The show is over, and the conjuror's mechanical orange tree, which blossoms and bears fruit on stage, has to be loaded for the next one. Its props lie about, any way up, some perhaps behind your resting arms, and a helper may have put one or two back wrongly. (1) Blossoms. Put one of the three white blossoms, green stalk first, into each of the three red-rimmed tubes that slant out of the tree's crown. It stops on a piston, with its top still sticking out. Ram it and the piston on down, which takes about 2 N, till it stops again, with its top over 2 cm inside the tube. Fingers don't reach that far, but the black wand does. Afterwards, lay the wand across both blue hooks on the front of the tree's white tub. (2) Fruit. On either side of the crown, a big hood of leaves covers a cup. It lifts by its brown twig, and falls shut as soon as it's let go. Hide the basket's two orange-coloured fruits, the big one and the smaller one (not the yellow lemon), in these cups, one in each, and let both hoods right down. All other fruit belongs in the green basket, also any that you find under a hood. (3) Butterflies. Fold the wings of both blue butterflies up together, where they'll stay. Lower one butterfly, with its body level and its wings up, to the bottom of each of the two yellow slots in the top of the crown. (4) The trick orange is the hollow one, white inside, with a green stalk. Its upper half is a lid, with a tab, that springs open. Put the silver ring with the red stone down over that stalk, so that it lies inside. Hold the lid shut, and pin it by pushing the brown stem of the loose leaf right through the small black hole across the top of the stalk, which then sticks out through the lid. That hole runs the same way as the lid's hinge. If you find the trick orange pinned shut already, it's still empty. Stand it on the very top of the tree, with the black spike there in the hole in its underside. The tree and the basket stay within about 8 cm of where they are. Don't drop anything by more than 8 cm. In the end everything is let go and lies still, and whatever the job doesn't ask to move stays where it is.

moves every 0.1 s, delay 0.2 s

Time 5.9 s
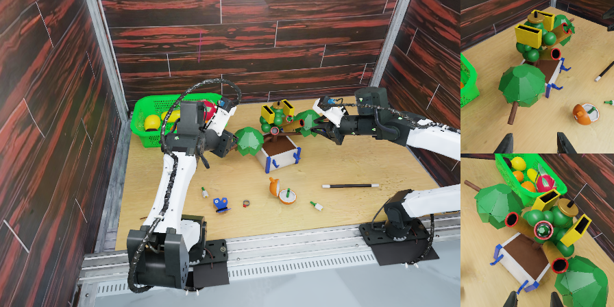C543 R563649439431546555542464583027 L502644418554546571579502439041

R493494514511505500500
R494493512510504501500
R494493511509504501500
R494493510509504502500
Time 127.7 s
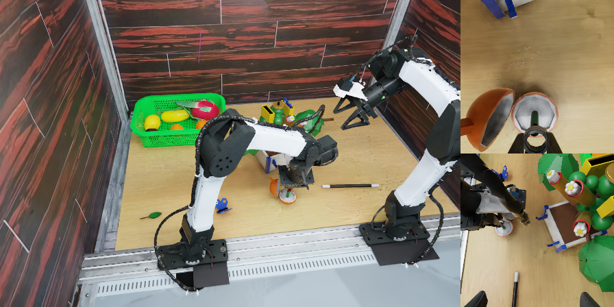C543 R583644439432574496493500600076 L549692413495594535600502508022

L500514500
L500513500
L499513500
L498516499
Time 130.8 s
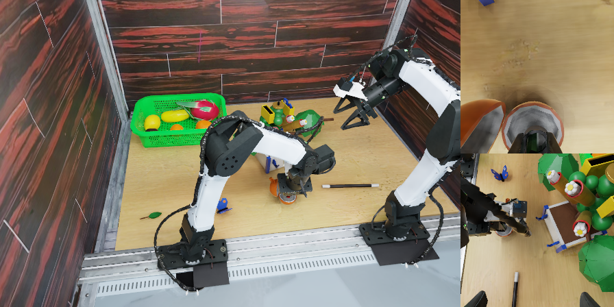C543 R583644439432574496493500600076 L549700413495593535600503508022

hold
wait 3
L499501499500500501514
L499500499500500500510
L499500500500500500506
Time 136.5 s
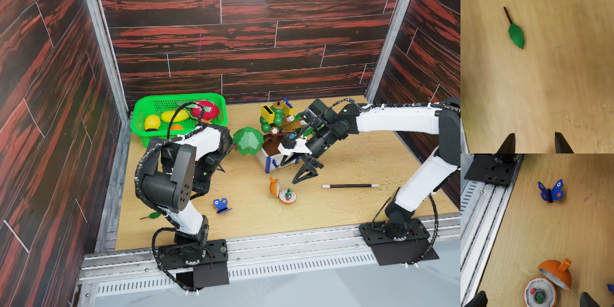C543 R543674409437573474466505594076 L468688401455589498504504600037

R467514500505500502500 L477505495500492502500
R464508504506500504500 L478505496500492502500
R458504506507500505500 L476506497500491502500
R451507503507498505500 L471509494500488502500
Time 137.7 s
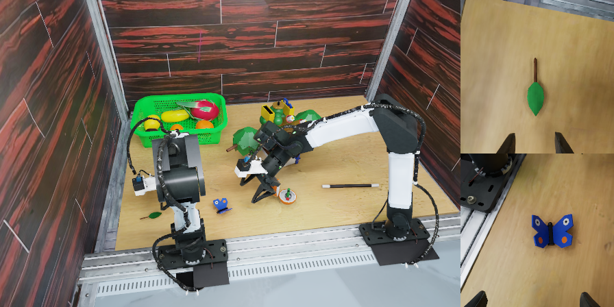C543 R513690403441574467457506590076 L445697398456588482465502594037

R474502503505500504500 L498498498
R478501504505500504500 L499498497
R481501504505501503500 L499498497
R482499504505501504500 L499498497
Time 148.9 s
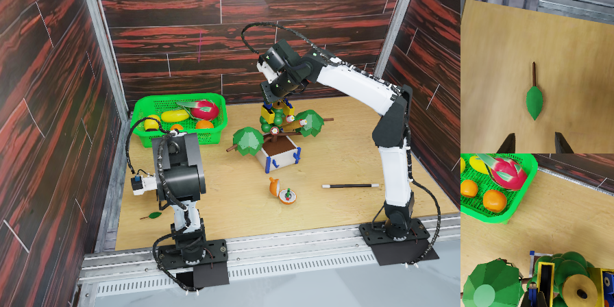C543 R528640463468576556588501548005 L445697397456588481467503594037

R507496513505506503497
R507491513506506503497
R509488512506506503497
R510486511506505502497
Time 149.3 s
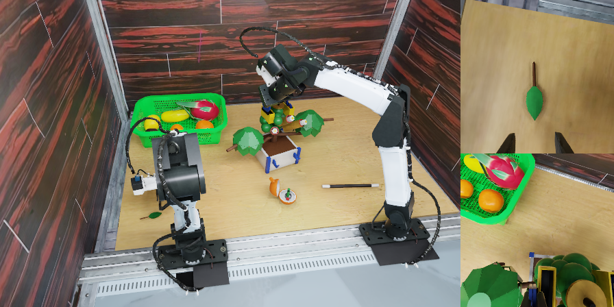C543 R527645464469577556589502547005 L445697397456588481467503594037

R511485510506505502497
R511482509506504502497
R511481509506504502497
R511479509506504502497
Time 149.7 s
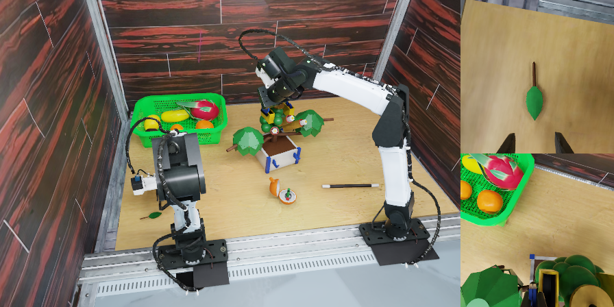C543 R527647465470577557589501546005 L445697397456588481467503594037

R511479509506504502497
R511479509506504502497
R511479509506504502497
R511479509506504502497
R511479509506504502497
R511479508506504502497
R511480508505504502497
R511483507505504501497
R510487507504503500497
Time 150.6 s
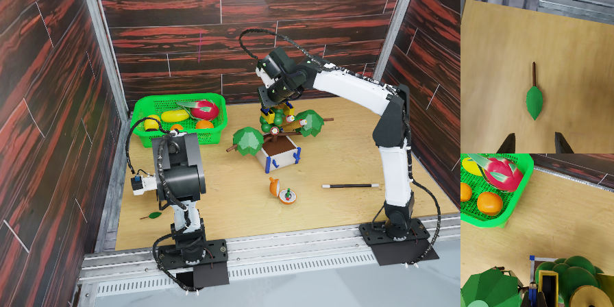C543 R527645465469575558589502545005 L445697397456588481467503594037

R510488506503503500497
R508492505502502499497
R504494501
R500494497
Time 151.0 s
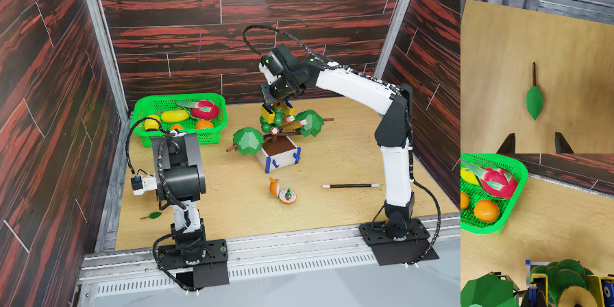C543 R530643468471573562591501541005 L445697397456588481467503594037

R498494496
R498494496
R497494496
R497494496
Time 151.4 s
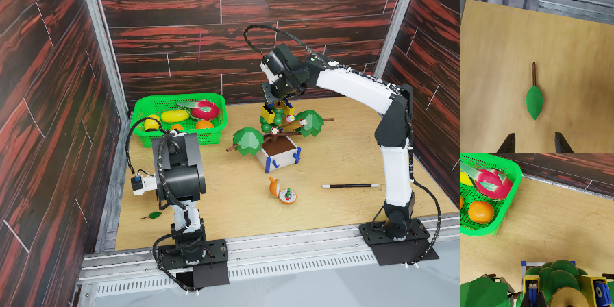C543 R531643468472573562591500541005 L445697397456588481467503594037

R497494496
R497494496
R497494496
R497495497
R498497497
R498499498
R498500498
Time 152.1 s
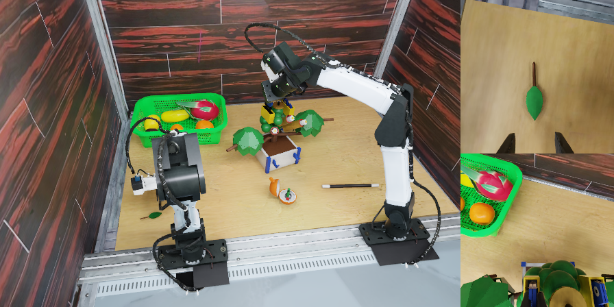C543 R531642468472573562591501541005 L445697397456588481467503594037

R498500498
R498500498
R498500498
R498500498
R498500498
R498500498
R498501498
R498500498
R497501496
R497501495499498501497
R497501496
R497501496
R498501498
R499501499
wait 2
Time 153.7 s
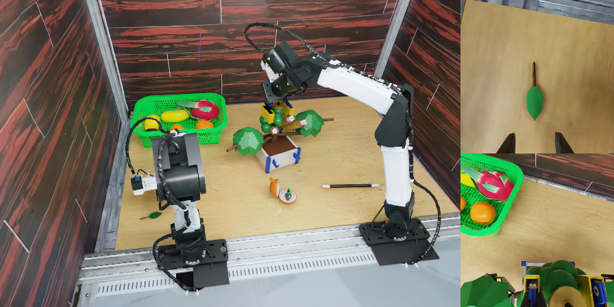C543 R530642468471573562591500541005 L445697397456588481467503594037

R498500498
R499500498
hold
hold
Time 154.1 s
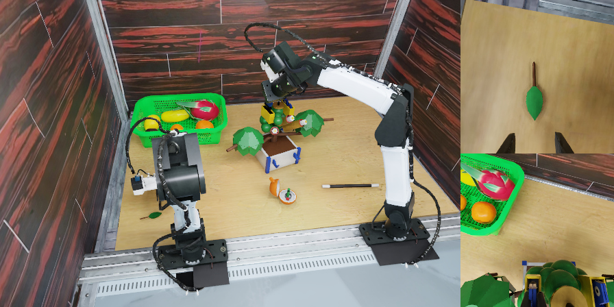C543 R530642467471573562591501542005 L445697397456588481467503594037

R499506499
R499512499
R498517499
R497517501
R495514502
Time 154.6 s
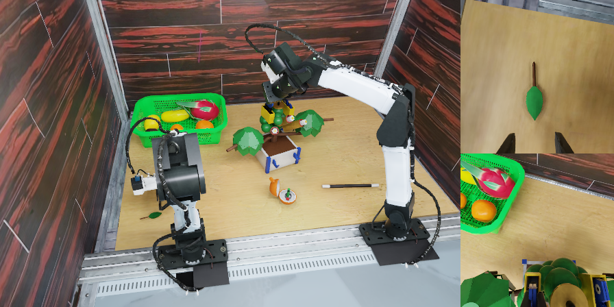C543 R531644467471574561591500542005 L445697397456588481467503594037

R497509502
R496507502
R497507502502501502497
R497509501
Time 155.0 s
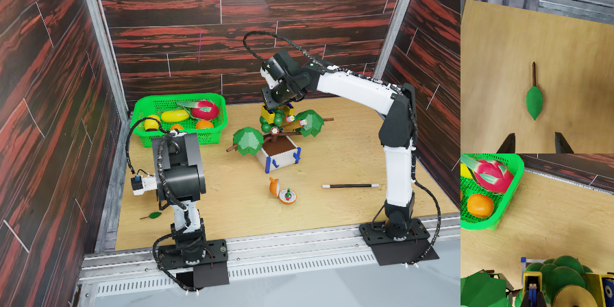C543 R531648467471574561590500543005 L445697397456588481467503594037

R498510501
R498507503
R498503503
R499501503
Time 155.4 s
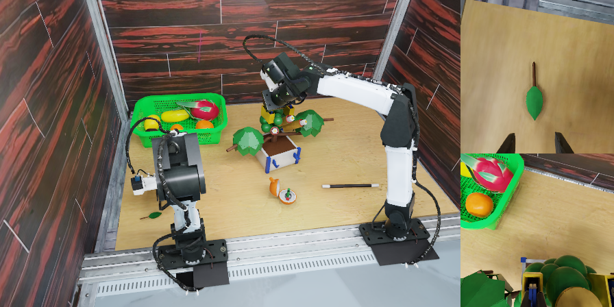C543 R531650467471574561590501543005 L445697397456588481467503594037

R499502502
R500502502
R500502501
R500502501
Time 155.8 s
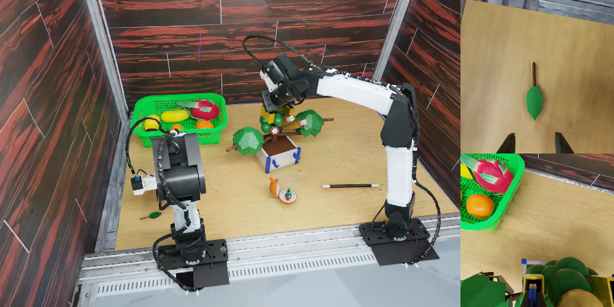C543 R530650467470573561590501543005 L445697397456588481467503594037

R500503502
R500503502
R500503502
R500503501
R500503501
R500502501
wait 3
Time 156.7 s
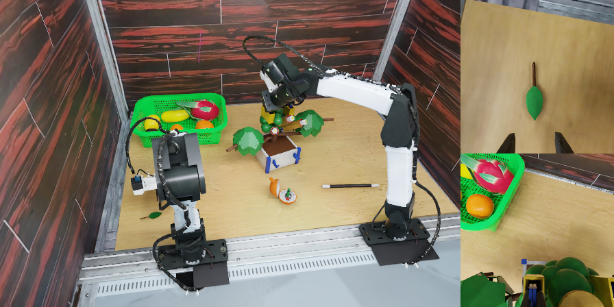C543 R530650467470573561590501543005 L445697397456588481467503594037

hold
hold
hold
hold
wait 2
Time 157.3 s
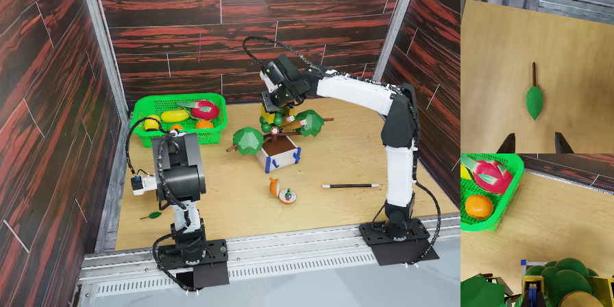C543 R530650467471573562591501542005 L445697397456588481467503594037

hold
R500501500499500500514 L493512496
R500500500499500500511 L488522494500499501500
R500500500499500500507 L488523493
R501492497 L490522496
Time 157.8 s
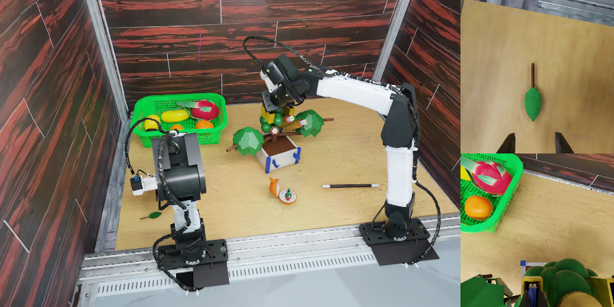C543 R530650468471573562591501542015 L443699396456588481464502593037

R501485496 L490518501
R502480494 L490518499
R502483495 L493513499
R502489494 L495507500
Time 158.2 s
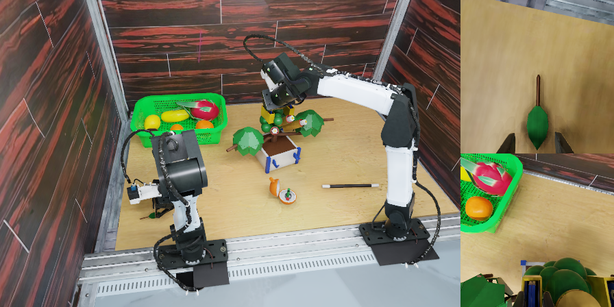C543 R530647467470572563591502541015 L440705395456588480463503593037

R503493493498499497500 L497503501
R503491494498499497500 L499502499
R502492494499499497500 L499502497
R502494495498499497500 L500502496
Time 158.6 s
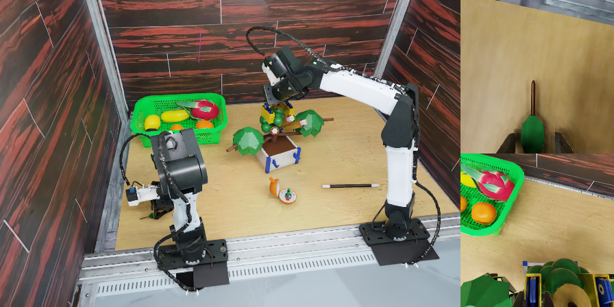C543 R531643466470571563591502541015 L439706396456588482464501593037

R502496495498499497500 L500502496
R501496495498499497500 L500502496
R500500496498499497500 L500502496
R500503497498499497500 L500502496
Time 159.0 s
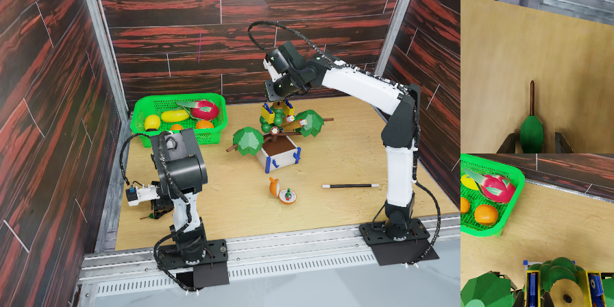C543 R532639466469571563591502541015 L439706396456588482464501593037

R500506498498499497500 L500502497
R499506498498499497500 L500502498
R499506498498499497500
R499506498498499497500
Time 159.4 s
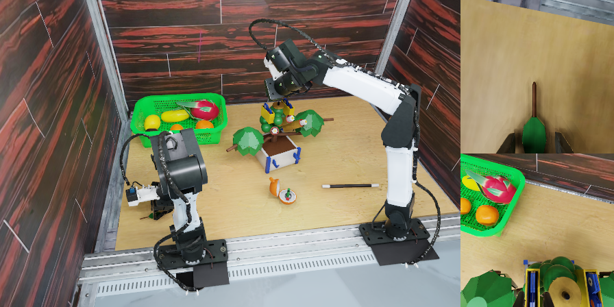C543 R532638465469571563591502542015 L439707395455587481465502594037

R499506498498499497500
R499506498498499497500
R499506499498499498500 L501501499
R498506500 L501501499
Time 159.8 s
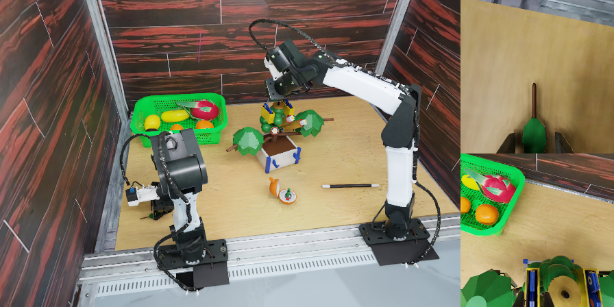C543 R532638465470572563591502542015 L439707395455587481465502594037

R498507500 L501501499
R497507500
R497507501
R497506501
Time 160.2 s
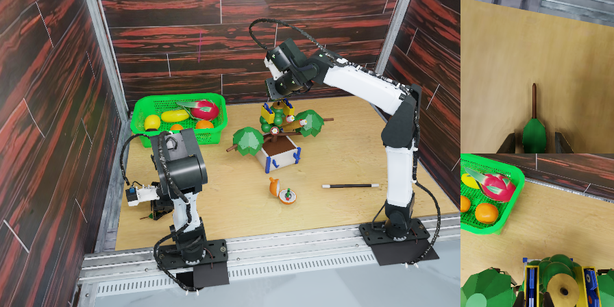C543 R532638465470572563591502542015 L439707395455587481466502594037

R497506501
R497506501
R497507501
R497507501
R497507501
R497507501 L501501499500499499472
R497507501 L501501499500499499472
R497507501 L501501500501499499485
R497506501 L501501501501499499490
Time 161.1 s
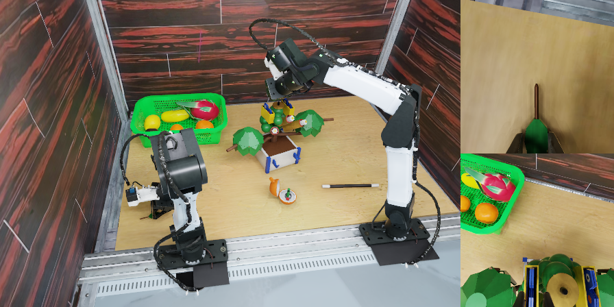C543 R532638465470572563591501542015 L439707394455587480466503594020

R498504500 L501501501501499499490
L501501501501499499490
L501501502
L501501502
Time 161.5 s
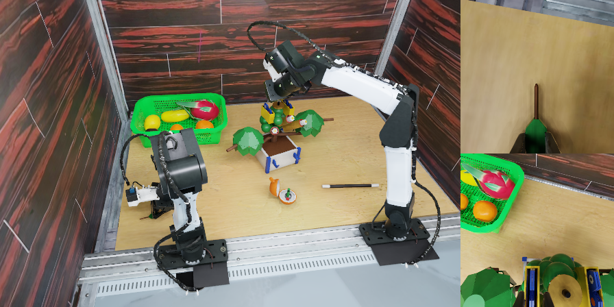C543 R532640465471573562591501542015 L439707394455587480466503594020

L501501501
L501501501
L501501501
L501501501
L501501501
L501501501
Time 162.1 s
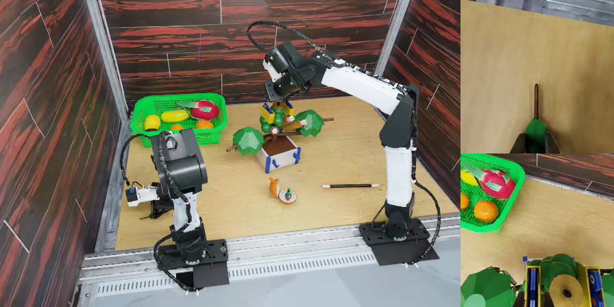C543 R532640465470573562591501542014 L439707394455587480466503594020

L501501501
L501501501
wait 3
R497502486500506500519 L503489502501502498490
R494504472501512500519 L504477503500505497490
R493506462501516500510 L505467504501507496490
R496510460501520499500 L505467508501512495490
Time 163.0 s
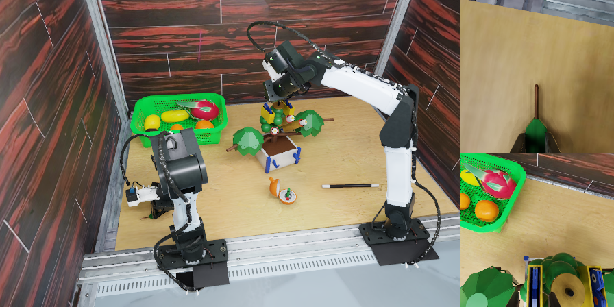C543 R530640461471573562591502541033 L440706394456587480466504594020

R502513464501524499500 L507475506500515494490
R505515468501526498500 L510483504498517493490
R506521470502525498500 L510486505498518493490
R508525472503524497500 L509485508500519493490
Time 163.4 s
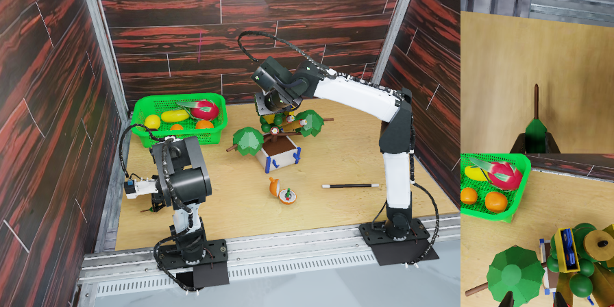C543 R524642445479573565596503528033 L441700396459590485477505597020

R510529473503523497500 L508485511501519493490
R510521483503519497500 L506486510502515495490
R510523486504517498500 L505486510502515496490
R509525487505516498500 L506486510502516495490
